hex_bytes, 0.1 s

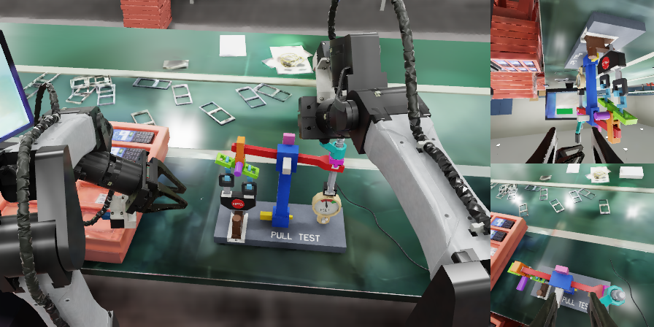R 117 412 607, -17 58 80, 98 8 16, 33. L -117 540 550, 81 57 14, -16 -2 99, 36. Camera 730, 0 64 76, 100 0 0

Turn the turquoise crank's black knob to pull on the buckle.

7EE80880C7EE7F07FDA428008008008008008009D0
